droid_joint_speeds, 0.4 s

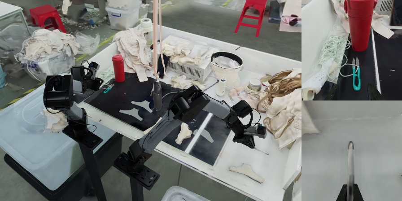R joints -32 136 96 -17 38 44, 410 -550 27, 4 -75 -66, -100 -4 -2, 10. L joints 38 60 16 15 24 15, 283 307 117, 88 18 -44, 18 -98 -4, 41. Camera -423 -553 944, 60 43 -68, 58 -82 0

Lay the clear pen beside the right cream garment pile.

[0.00, 0.11, -0.02, -0.02, -0.01, 0.00, 0.94, 0.00, 0.00, 0.00, 0.00, 0.00, 0.00, 0.55]
